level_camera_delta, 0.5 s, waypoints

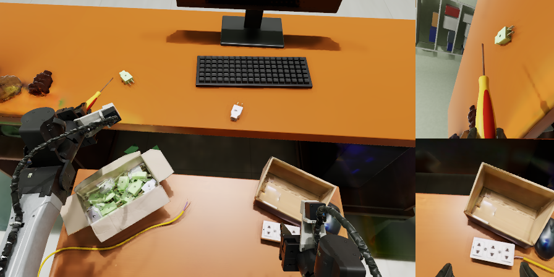R 199 620 98, 0 68 73, 100 0 0, 57. L -305 579 380, -2 39 92, 31 88 -37, 17. Camera 850, 1 89 46, 100 -1 0

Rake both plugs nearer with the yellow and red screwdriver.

R500500500500500500501 L496502502499499501483
